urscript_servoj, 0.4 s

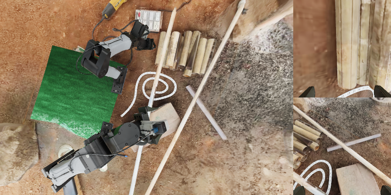R joints 47 86 109 -56 15 10, 309 43 502, 74 41 -53, 48 -88 0, 92. L joints 68 81 40 -18 22 -32, 177 500 171, 53 32 -79, 84 -3 55, 75. Camera 244 98 957, -1 5 -100, 97 24 0
servoj([0.8136, 1.5071, 1.8988, -0.9721, 0.2644, 0.1731]) # right
rq_move(0) # right
servoj([1.1954, 1.4120, 0.7035, -0.3095, 0.3826, -0.5562]) # left
rq_move(47) # left

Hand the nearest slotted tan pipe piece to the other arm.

servoj([0.8191, 1.5020, 1.9153, -0.9590, 0.2825, 0.1707]) # right
servoj([1.1596, 1.4668, 0.6791, -0.2333, 0.3694, -0.5971]) # left
rq_move(50) # left
